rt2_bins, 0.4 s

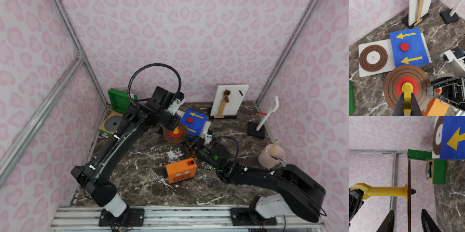R 289 11 233, 67 74 1, 1 0 -100, 37. L 322 57 334, 50 -42 -75, -64 -77 1, 8. Camera -111 64 887, 64 -1 -77, -1 -100 0

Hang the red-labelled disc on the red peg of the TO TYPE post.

0 128 128 128 128 126 127 255 128 128 128 129 128 128 255
